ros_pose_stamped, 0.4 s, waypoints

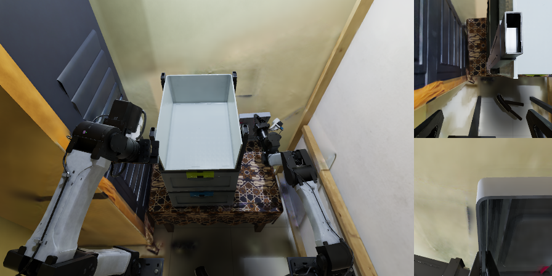R 685 -194 302, 94 25 25, 25 3 -97, 6. L 277 267 558, 45 2 -89, 1 -100 -2, 95. Camera -94 55 1103, 62 1 -78, 0 -100 -1
right_pose: {position: {x: 0.6854, y: -0.1943, z: 0.3019}, orientation: {x: -0.492, y: 0.363, z: -0.495, w: 0.618}}
right_gripper: {position: 0.0062}
left_pose: {position: {x: 0.2772, y: 0.2674, z: 0.5581}, orientation: {x: -0.973, y: -0.001, z: -0.233, w: 0.009}}
left_gripper: {position: 0.0946}

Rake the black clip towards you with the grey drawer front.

right_pose: {position: {x: 0.6584, y: -0.1916, z: 0.3062}, orientation: {x: -0.514, y: 0.394, z: -0.483, w: 0.589}}
right_gripper: {position: 0.0000}
left_pose: {position: {x: 0.2771, y: 0.2675, z: 0.5581}, orientation: {x: -0.973, y: -0.001, z: -0.233, w: 0.009}}
